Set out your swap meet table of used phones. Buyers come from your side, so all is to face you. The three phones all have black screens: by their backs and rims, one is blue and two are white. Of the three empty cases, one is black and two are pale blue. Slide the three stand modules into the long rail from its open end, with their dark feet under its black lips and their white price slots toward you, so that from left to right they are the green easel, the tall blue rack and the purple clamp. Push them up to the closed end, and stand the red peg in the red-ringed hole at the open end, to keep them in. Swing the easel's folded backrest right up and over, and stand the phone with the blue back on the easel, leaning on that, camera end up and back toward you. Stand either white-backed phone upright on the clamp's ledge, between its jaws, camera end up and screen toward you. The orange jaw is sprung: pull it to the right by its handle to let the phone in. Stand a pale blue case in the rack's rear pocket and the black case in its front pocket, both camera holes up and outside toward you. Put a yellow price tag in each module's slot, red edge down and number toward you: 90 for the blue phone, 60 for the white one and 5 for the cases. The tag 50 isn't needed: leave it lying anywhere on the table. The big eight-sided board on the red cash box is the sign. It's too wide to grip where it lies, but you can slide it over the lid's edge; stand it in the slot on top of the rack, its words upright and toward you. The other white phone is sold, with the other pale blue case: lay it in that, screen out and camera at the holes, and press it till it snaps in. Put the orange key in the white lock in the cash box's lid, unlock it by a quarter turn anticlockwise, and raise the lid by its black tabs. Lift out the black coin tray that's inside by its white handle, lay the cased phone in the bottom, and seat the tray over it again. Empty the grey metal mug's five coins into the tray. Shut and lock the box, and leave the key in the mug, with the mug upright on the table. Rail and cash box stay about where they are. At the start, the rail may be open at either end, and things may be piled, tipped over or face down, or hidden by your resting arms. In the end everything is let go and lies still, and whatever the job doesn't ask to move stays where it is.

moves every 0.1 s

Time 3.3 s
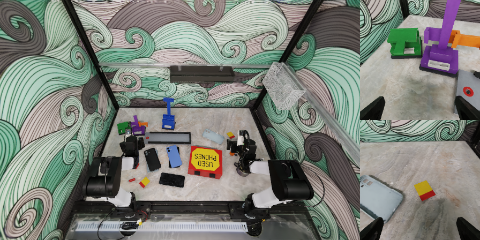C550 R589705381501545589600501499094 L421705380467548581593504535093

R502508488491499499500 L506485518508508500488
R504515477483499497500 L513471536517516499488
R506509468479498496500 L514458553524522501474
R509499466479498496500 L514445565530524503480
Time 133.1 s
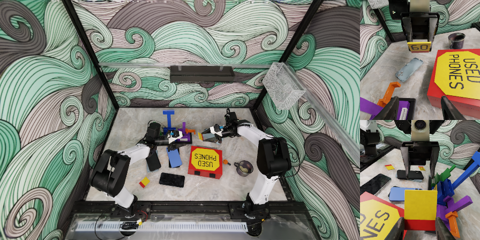C550 R530678368403525491485474595040 L507680365594526521514525404056

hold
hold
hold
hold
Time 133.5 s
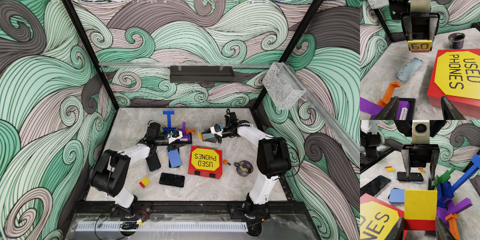C550 R530677367403523491485474595040 L507680365594526521514525404056

hold
L504500499497498503500
L509499498494497505500
L513493499494496506500
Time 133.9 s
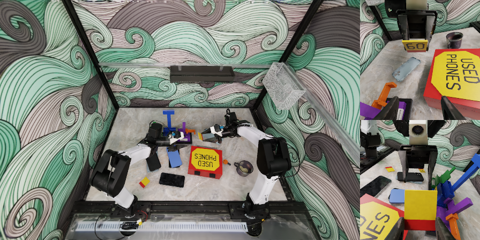C550 R530677367403523491485475596040 L509681363594529519513522403056

L514484502496496506500
L513478504498496505500
L513476504498496505500
L514476504499496503500
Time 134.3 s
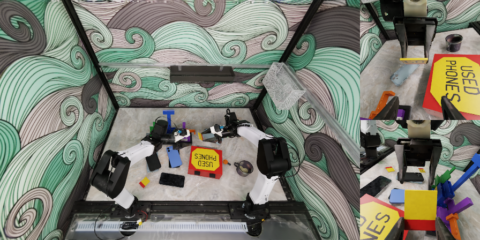C550 R530677367403523491485475596040 L515677363593533518512521403056

L516476505500496502500
L515481507501496501500
L514487509502496500500
L509493509501496500500
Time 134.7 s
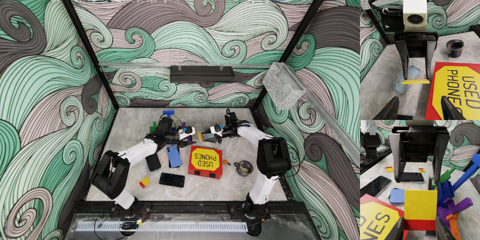C550 R530677367403523491485475596040 L521671363593533519511523403056

L508500509500496500500
L508501510500496500500
L509498511501497499500
L508496511502497499500
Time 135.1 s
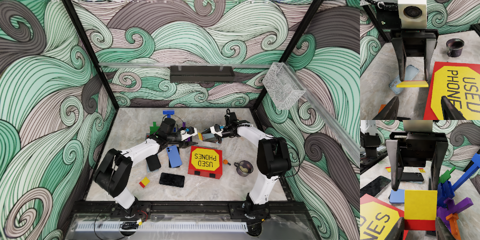C550 R530677367403523491485475596040 L523674363592534518511522403056

L508494510502497499500
L508495509502497499500
L510495509
L507496509
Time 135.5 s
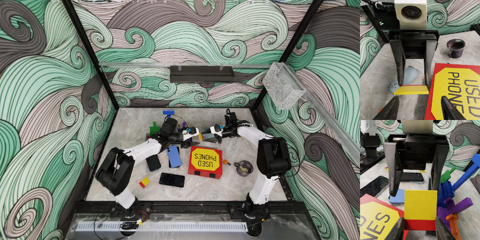C550 R530677367403523491485475596040 L525674363592534518511522403056

L504495509501497499500
L502493509502497499500
L502493509502497499500
L502493509502498499500
L501493509502498499500
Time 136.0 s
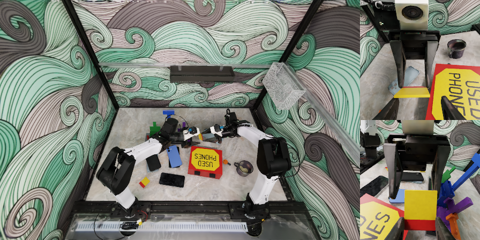C550 R530677367403523491485475596040 L526674364592534519512522403056

L501494508
L500496505
L499499503
L499501501
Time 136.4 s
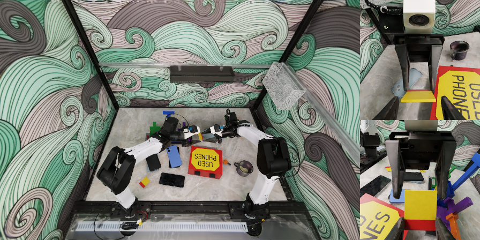C550 R530678367403523491485475596040 L526673365592533520513524404056

hold
hold
L500501500499500500495
L500501500500500500495
L500501500500500500494
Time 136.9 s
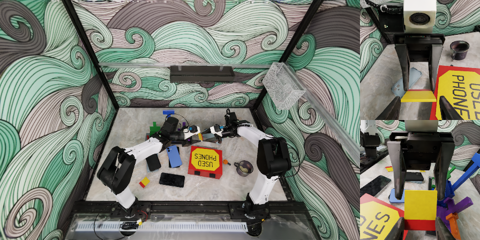C550 R530678367403523491485475596040 L526673365592533520513523404051

L500500500500500500494
L500500500500500500494
L500500500500500500494
L500500500500500500494
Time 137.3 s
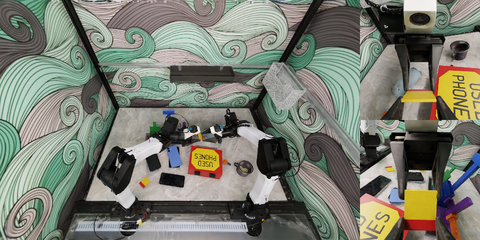C550 R530678367403523491485475596040 L526673365592533520513523404043

L500500500500500500494
L500500499500500500494
L500500499500500500494
L500500499500500500495
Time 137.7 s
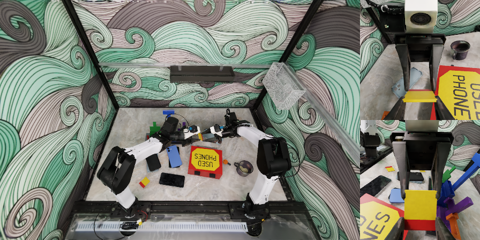C550 R530678367403523491485475596040 L526673366592533521513523404039

L499500499500500500495
L500500499500500500507
hold
hold
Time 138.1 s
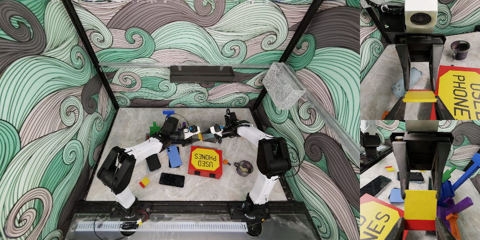C550 R530678367403523491485475596040 L526673366592533521513523404039

hold
R500500501500500500521
R500500500500500500521
R500500500500500500512
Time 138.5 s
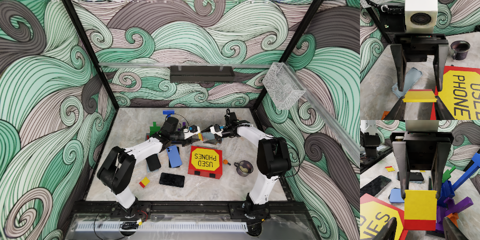C550 R530678367403523491485475596059 L526673366592533521513523404039

hold
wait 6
R506500498498500500500
R512500495497499500500
R516498496497499500500 L498503501497498501500
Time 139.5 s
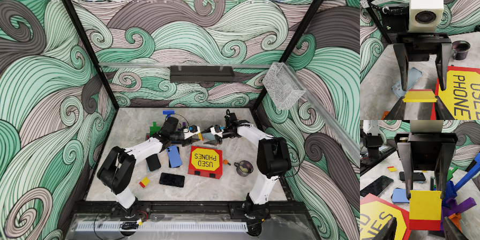C550 R531677366403524489483475595059 L526673366592533521514523404039

R517496499 L497506502495497502500
R517500500497500500500 L491516505486488506500
R516502499496500500500 L486524508478480511500
R517504499494501498500 L478532510470470515500
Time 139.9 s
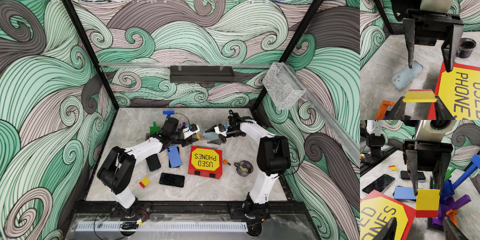C550 R536675366404524489483475595059 L524678368587541527524512404039

R520504500493501496500 L474533510466463517500
R530508498488505488500 L472526511467459517500
R539511497483508481500 L471519514470456517500
R552514494477518473500 L470516515475453517500
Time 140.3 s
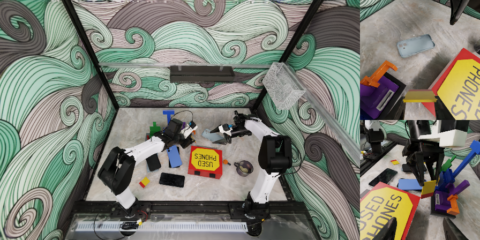C550 R545677366406534493487485598059 L517686371565564540558491419039

R560511492474526466500 L468520514478452518500
R564505488474535466500 L466528514481450519500
R564504487475540467500 L464533514483449520500
R563508488476545472500 L465532514489450520500
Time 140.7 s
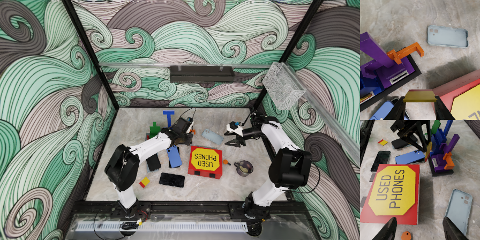C550 R564676362422562512518503598059 L512691376534579551589492455039

R563511491477549475500 L467525514494452520500
R562511492481552479500 L474520514499459517500
R561508493484554481500 L479517514502466515500
R561506494489555484500 L483517514503475511500
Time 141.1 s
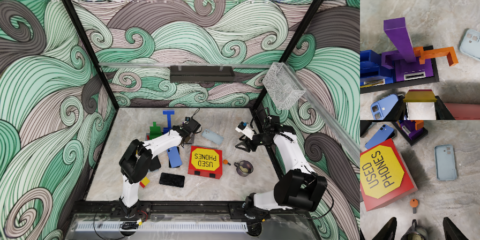C550 R581677357449580532563510577059 L508697381504582557599502490039

R561503495492557486500 L486517515502482509500
R559503495496556489500 L490514513500490507500
R557501495499555491500 L493512512499495506500
R549501496502548493500 L494508507499497505500
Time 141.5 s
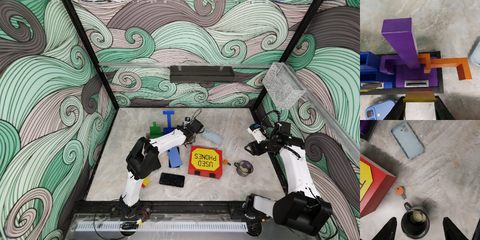C550 R595677352479586546594504535059 L509700384497581558600505499039

R543500498504541494500 L493506504499498505500
R530501500504528496500 L492504503499498505500
R520501502503518498500 L492504503499498505500
R514500505503511499500 L492504503499498505500
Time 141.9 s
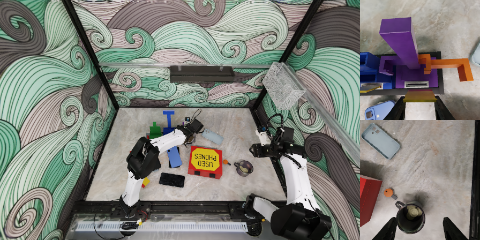C550 R601678349493586550599502510059 L508701385497581558600505499039

R511499507503507498500 L493504502499498505500
R510498508504505498500 L493504501499498505500
R509497508504504498500 L494504499498499504500
R509496508504503498500 L495502498498499503500
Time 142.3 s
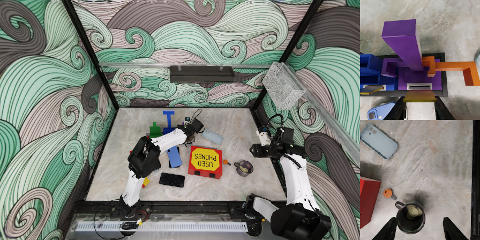C550 R602679349494586550600502507059 L507702386493581558600508500039

R509496508504503497500 L497501499
R507497507503502498500
R505498505502501498500
R503499503
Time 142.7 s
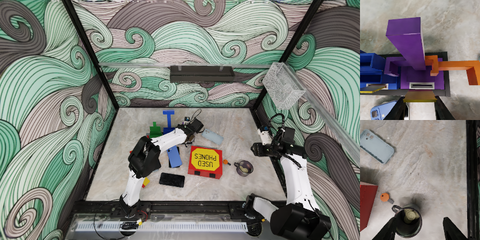C550 R604678350497585553600500506059 L506702385492582557600510501039

R502500502
hold
hold
hold
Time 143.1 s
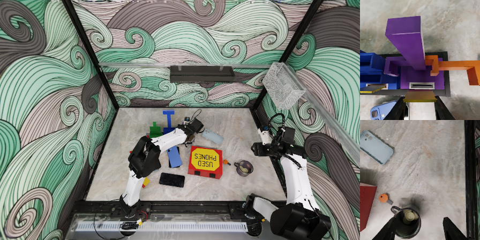C550 R604678351497585553600500505059 L506702385492582557600510501039

L503498501503501499500
L505497501504501499500
L505497501505501499500
L503499500505501499500
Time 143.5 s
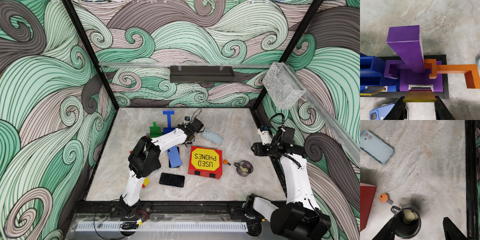C550 R604678351497585553600500505059 L507701387492580559600509502039

L500500499505501500500
L500501498504501500500
L501497498505502499500
L502495498505502499500
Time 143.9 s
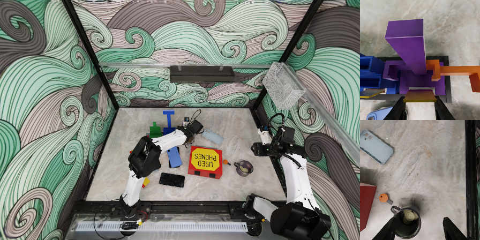C550 R604678351497585553600500505059 L506703387491579561600509503039

L502494497505502499500
L503491498506502499500
L504489498506502499500
L503489498506502499500
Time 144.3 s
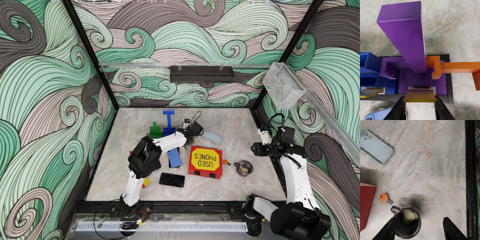C550 R604678351497585553600500505059 L506704386491577563600510502039

L502488500506502498500
L500492501505501499500
L500497501504500500500
L500502500
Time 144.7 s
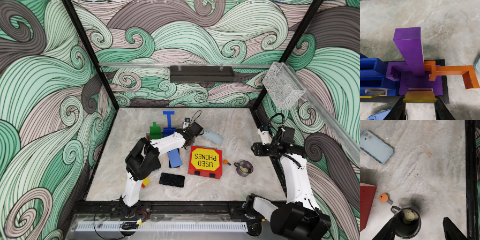C550 R604678351497585553600500505059 L507701387493573568600508501039

L500505499502500501500
L499505498502500501500
L500504499503500500500
L500501500503501500500
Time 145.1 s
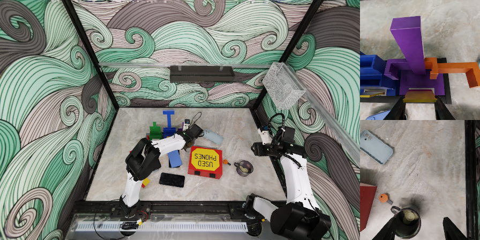C550 R604678351497585553600500505059 L507703386493572569600509501039

L501498501503500499500
L501497501504500499500
L501497501504500499500
L500499500503500500500
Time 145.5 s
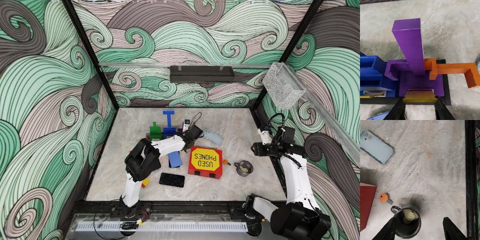C550 R604678351497585553600500505059 L507702386493570571600508501039

L500500500503500500500
hold
L500502500503500500500
L500501500
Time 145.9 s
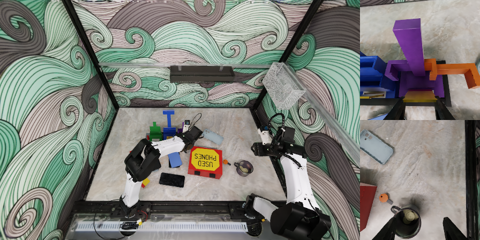C550 R604678351497585553600500505059 L507702386493568573600508502039

L500500500503501500500
L500499500503501500500
L500499500503500500500
L501499500503500500500
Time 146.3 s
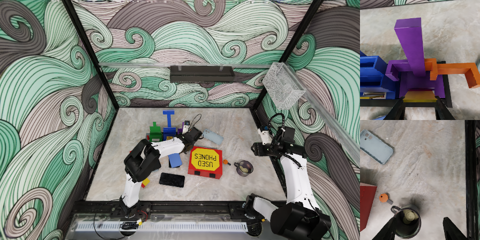C550 R604678351497585553600500505059 L507702386493566575600509501039

L501500500503500500500
L500501500503500500500
hold
hold
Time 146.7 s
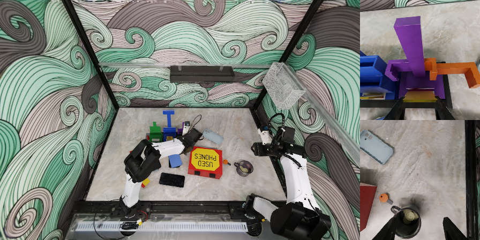C550 R604678351497585553600500505059 L507703386493564576600509501039

hold
hold
hold
hold
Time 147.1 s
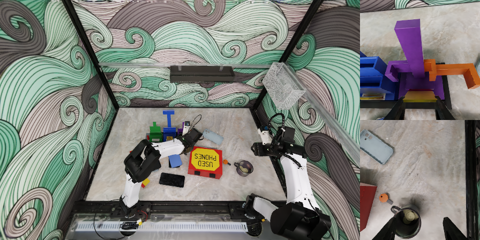C550 R604678351497585553600500505059 L507702386494564577600508501039

hold
L500501500501500500500
L500501500502501500500
L500501500503501500500
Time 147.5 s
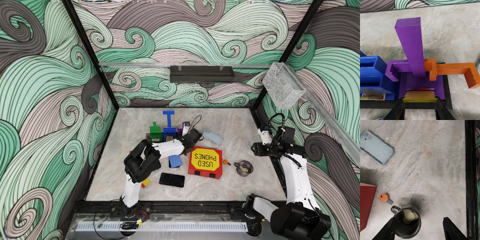C550 R604678351497585553600500505059 L506703386494563578600509501039

hold
L501499501503500500500
L501498501503500500500
L501499500503500500500
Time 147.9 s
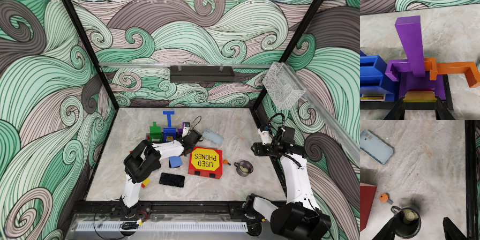C550 R604678351497585553600500505059 L507703386494561579600509501039

L500499501503500499500
L500499501503500499500
L500499501503500499500
L500500501503500500500
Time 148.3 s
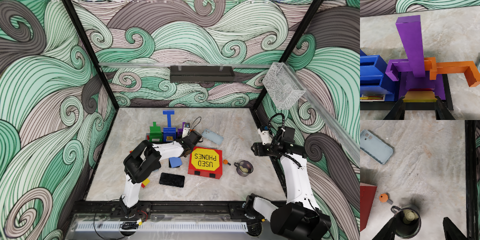C550 R604678351497585553600500505059 L507703386494559580600509501039

L500500501504500500500
L500499502504500500500
L500499502503500499500
L500499502503500499500
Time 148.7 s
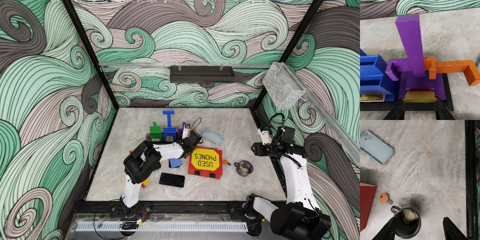C550 R604678351497585553600500505059 L507703386494557582600509501039

L500499502503500499500
L501499502503500499500
L501499502503500499500
L501499502503500499500
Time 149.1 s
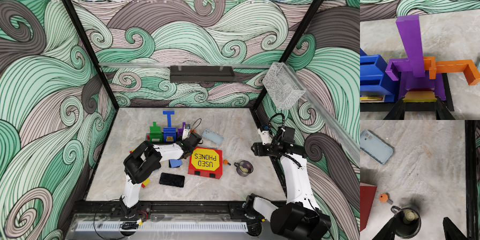C550 R604678351497585553600500505059 L507703385494555583600509501039

L501500501504500499500
L501500501504500499500
L502500501503500499500
L502500501
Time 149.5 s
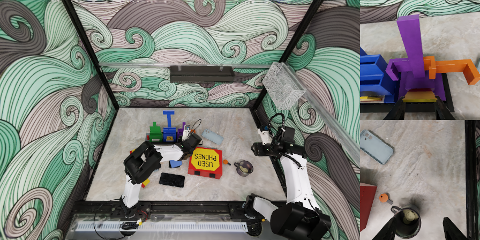C550 R604678351497585553600500505059 L507703385495553585600509501039

L502500501503500499500
L502500501503500499500
L501503501
L501506501
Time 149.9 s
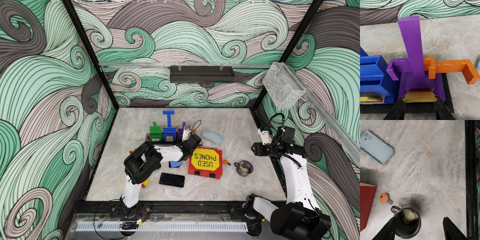C550 R604678351497585553600500505059 L507703385495551586600509501039

L502509501
L502511500
L503512500
L505514501
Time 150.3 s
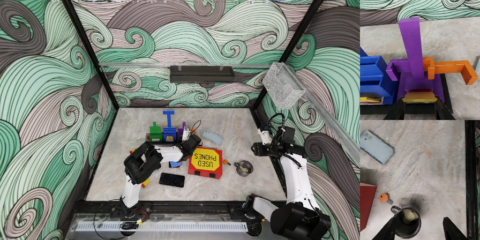C550 R604678351497585553600500505059 L507703385495549587600508501039

L502516502
L499518503498500502500
L499518503497500502500
L498519502496500503500
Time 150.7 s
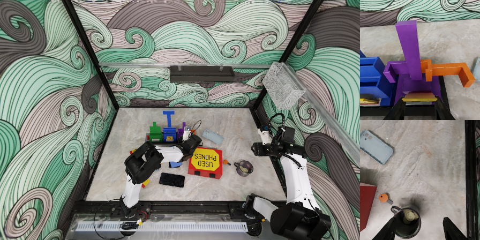C550 R604678351497585553600500505059 L508703386496548588600507501039

L498518501496500503500
L498518501496500503500
L498518501496500503500
L498518501496500503500
L498518501496500503500
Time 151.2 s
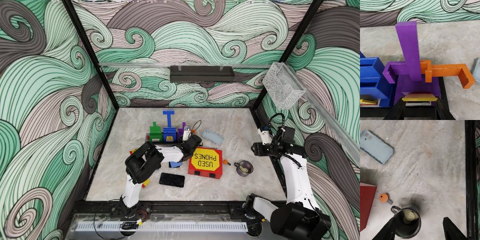C550 R604678351497585553600500505059 L508703386496547588600506501039

L497518500495500503500
L497518499495500503500
L497518499495501504500
L497518498495501504500
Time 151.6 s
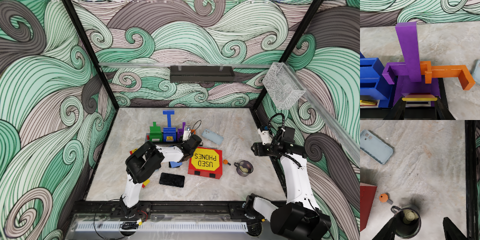C550 R604678351497585553600500505059 L508703387496547588600505502039

L497518498495501504500
L497517498495501504500
L496518498494501504500
L495518497493501504500
L494519497492500505500
